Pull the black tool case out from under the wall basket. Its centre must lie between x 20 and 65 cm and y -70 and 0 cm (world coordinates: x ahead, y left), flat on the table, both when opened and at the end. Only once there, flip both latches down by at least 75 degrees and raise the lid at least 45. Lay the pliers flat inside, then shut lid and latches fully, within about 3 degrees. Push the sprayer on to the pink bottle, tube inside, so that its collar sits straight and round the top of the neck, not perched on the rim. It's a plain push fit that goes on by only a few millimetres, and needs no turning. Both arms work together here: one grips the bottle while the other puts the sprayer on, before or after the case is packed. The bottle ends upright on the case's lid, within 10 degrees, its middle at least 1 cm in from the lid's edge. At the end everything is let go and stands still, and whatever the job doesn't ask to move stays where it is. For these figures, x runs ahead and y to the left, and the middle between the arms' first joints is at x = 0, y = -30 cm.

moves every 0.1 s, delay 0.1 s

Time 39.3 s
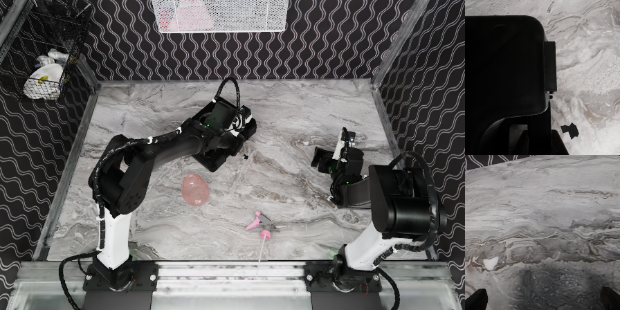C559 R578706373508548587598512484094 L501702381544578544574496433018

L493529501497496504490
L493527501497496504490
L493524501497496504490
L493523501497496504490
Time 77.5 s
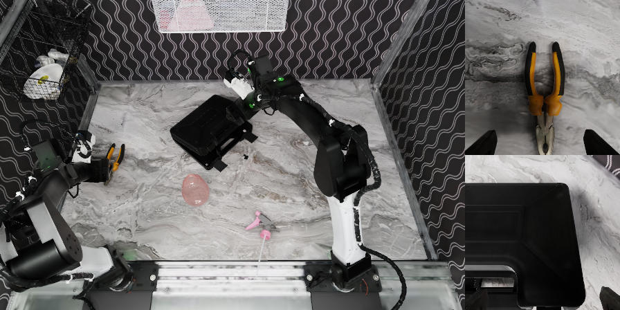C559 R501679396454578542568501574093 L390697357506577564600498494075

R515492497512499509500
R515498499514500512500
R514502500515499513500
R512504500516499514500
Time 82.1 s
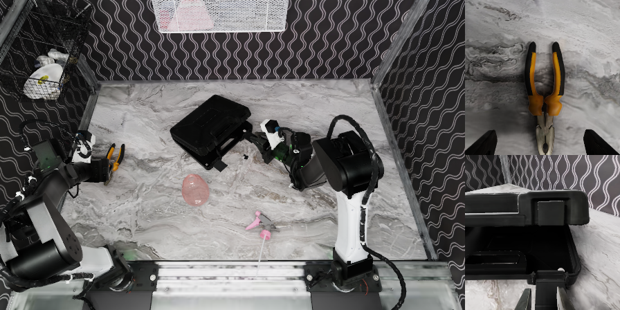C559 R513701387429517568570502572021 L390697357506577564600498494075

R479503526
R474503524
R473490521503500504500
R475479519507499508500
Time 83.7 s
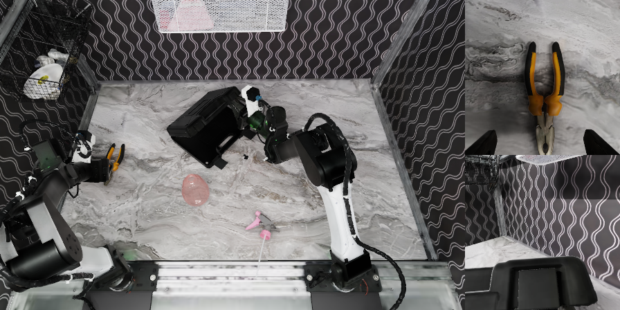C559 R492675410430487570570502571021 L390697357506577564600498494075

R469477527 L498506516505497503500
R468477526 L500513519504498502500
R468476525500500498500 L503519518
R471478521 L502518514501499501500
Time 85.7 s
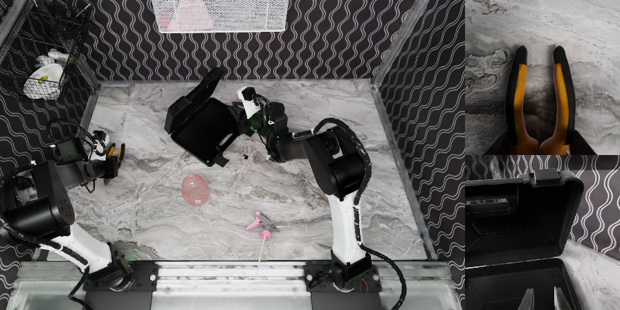C559 R496681401430512570571504571017 L392712367505577564600498494049

R521499467491497488500
R520504467491497488500
R521504466490497488500 L502497497498500499490
R522506464490497487500 L504495493496500498490
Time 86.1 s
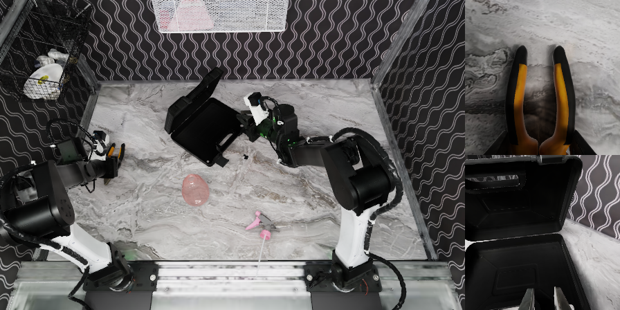C559 R503682392431526568571503570017 L392712367505577564600498494049

R520506465490497488500 L504493491495500498490
R522505463490497488494 L504484491496500498490
R522506463489497488494 L504476492497500498490
R521507463489497488500 L503471495
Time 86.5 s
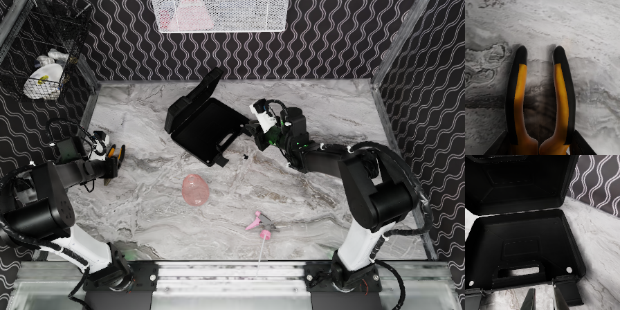C559 R510685382435540564571503570011 L393711365507580560600496495049

R517502470492497491500 L500465502501500500490
R512498477495497494500 L499465504503500501490
R510497482497498495500 L499468504503501501490
R507495485498498497500 L499472503503501501490
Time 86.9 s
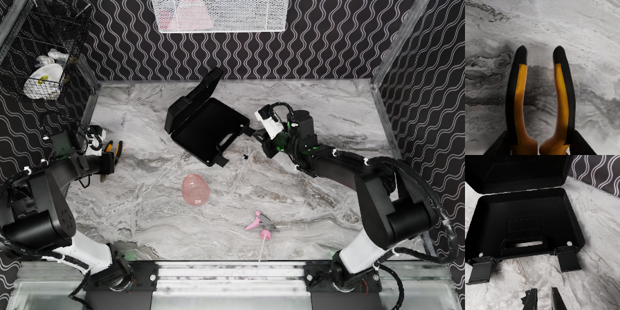C559 R514685376437548561571503570011 L392704366506579560600496495049

R506493487500498497500 L499475502503501501490
R505492490 L499476503503501501490
R505491491 L499476503504500502490
R504491491 L499476504504500502490
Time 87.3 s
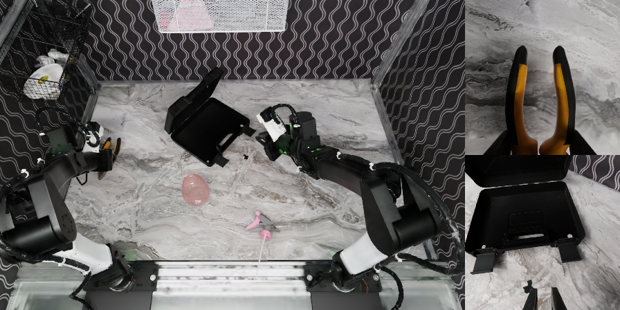C559 R516685373438551560571502571011 L392700367506579560600496495049

R504491491 L499475504505501502490
R504491491 L499475504504501502490
R503491493 L499478504504501502490
R502492494 L499481503504501501490
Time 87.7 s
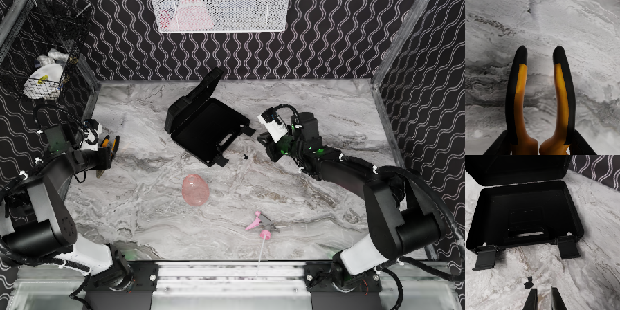C559 R517685372439551560571502570011 L392698367506579561600497495049

R501492494 L500483503504501501490
R501493494 L500484502504501501490
R501492495 L499484503504501501490
R501492495 L500484503504501501490
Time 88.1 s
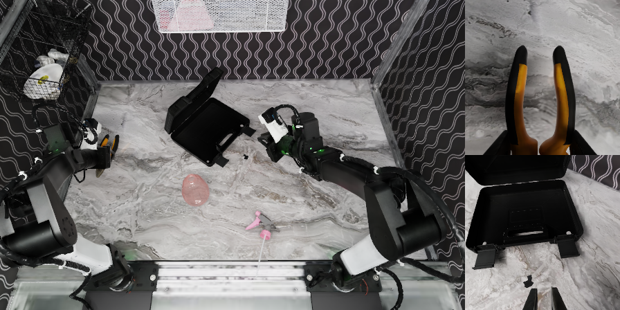C559 R518685372439551560571502570011 L392697367506579561600497495049

R500492496 L499485503504501501490
R499496497 L500490503
R499500498 L501496501
R499501499
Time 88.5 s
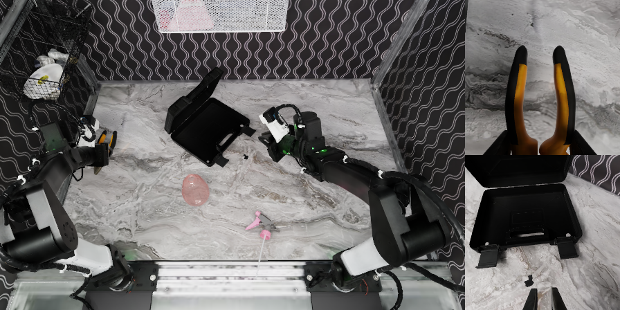C559 R518682371438550560570501571011 L392693368505577564600498495049

hold
hold
hold
hold
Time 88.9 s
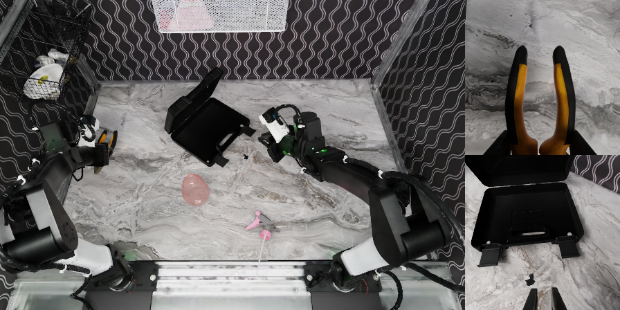C559 R518683371438551560570501572011 L392693368506576564600498494049

L512500491498503500490
L524498482497505500490
L524498482497505499490
L533500482497506499490
L536503485496507499490
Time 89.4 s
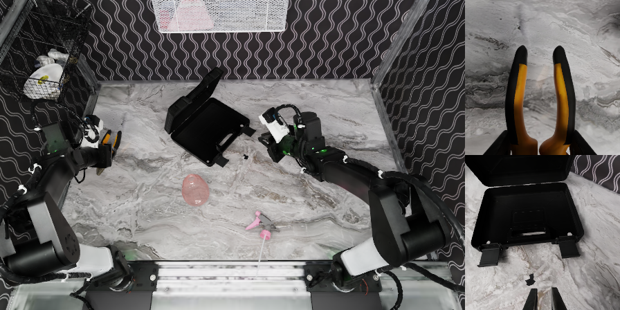C559 R518683371438551560570501572011 L398689365509576565599498489049

L537506485495506499490
L538504486496506499490
L536502487496504500490
L539502487496504500490
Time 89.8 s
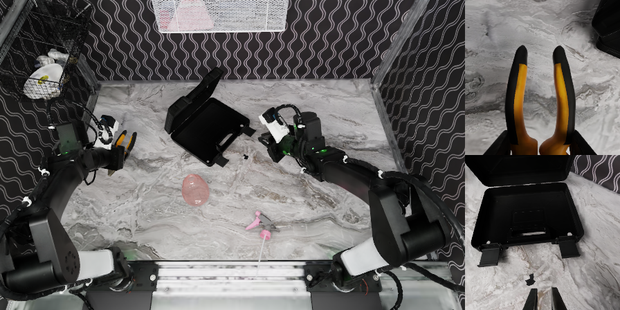C559 R518683371438551560570501572011 L412687363517576563597498477049

L540502488496505500490
L539502488496504501490
L537503488496504501490
L537502489497504501490
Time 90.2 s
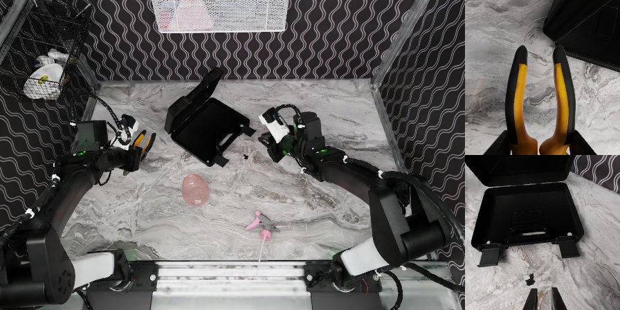C559 R518683371438551560570501572011 L425685361523576561594498467049

L536500491498504501490
L536498493498504501490
L523499496
L521495507502498502490
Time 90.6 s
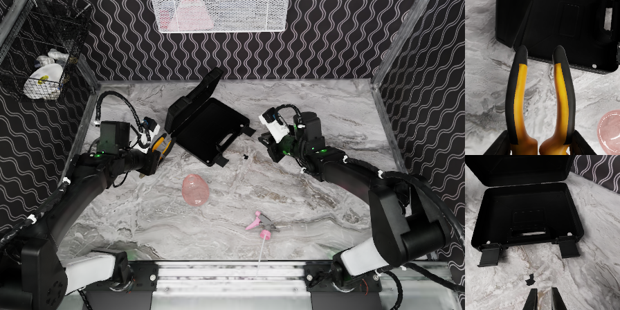C559 R518683371438551560570501572011 L440684357530577557590497456049

L523491517505497503490
L524490521506497504490
L527495528508495504490
L526501532509492506490
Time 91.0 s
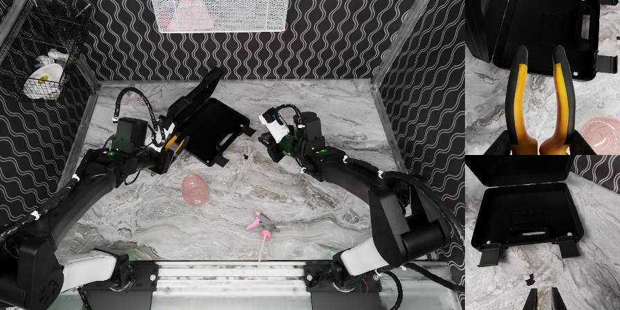C559 R518683371438551560570501572011 L450682359531576557588500452049

L527505534510491506490
L525507538510490507490
L521508543511488507490
L519508546511487507490
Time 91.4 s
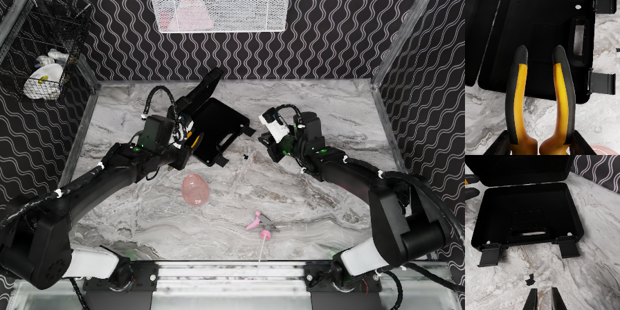C559 R518683371438551560570501572011 L461686366525575561588508453049

L520511546511488507490
L520512544510489508490
L520513542509490508490
L519512542507492506490
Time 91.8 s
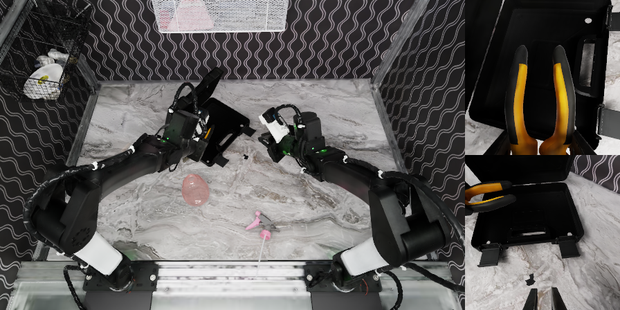C559 R518683371438551560570501572011 L468691376518574565589516457049

L518512543506493504490
L512510537505494503490
L510508539505494502490
L508507542505495501490
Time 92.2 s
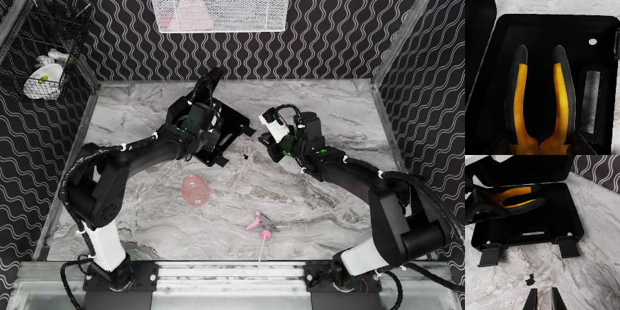C559 R518683371438551560570501572011 L476695388515573567589519459049

L506506539505495501490
L500512534504495501490
L494517530504495502490
L489525526503495502490
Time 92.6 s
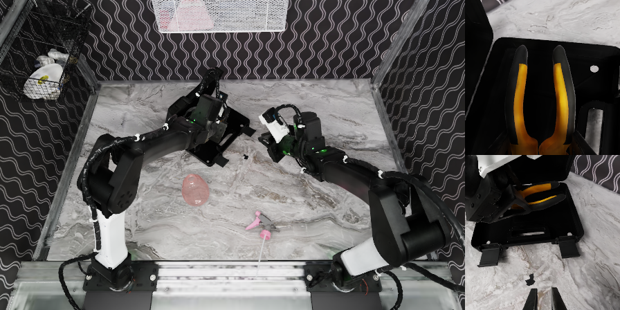C559 R518683371438551560570501572011 L480696397515571569590519460049

L487529523503496502490
L487534516502496502490
L488537511501496502490
L491530507501497502490
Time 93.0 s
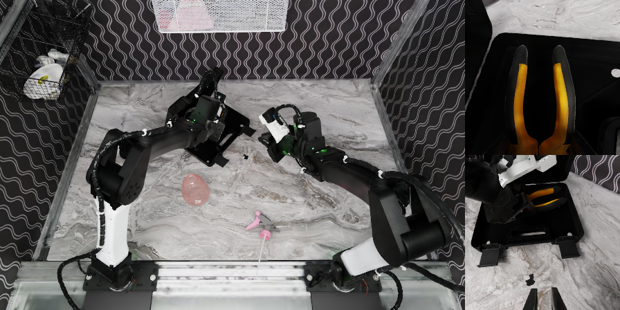C559 R518683371438551560570501572011 L478703401514571569590520462049

L491524504501497503490
L492517503501497502490
L492512504502497502490
L491513503501496502514
